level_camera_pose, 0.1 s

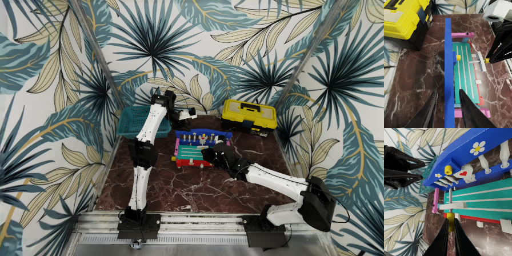R 78 702 410, -51 55 67, 73 68 0, 12. L -4 658 543, 70 71 -3, -5 1 -100, 41. Camera 893, 2 78 63, 100 -2 0
R519676353449555567573568500012 L499665386570571497495501400041

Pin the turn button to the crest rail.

R520672355453550573571570497000 L499664385571571497495501400040
